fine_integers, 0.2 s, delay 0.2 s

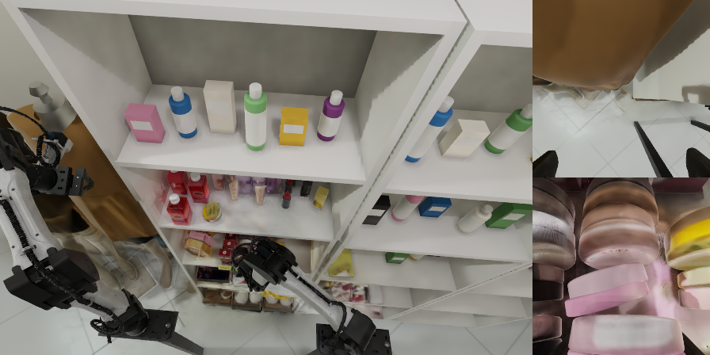R 313 -17 50, 63 -3 -77, -2 -100 2, 66. L 278 477 662, 47 -2 -88, -1 -100 2, 94. Camera -110 -46 1315, 57 2 -82, 7 -100 2
31252,-1736,4978,29350,-168,10456,6559,27790,47731,66204,30234,-88,7601,9400

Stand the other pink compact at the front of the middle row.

31194,-1703,3695,29231,-81,10923,6332,27784,47710,66230,30231,-91,7612,9400
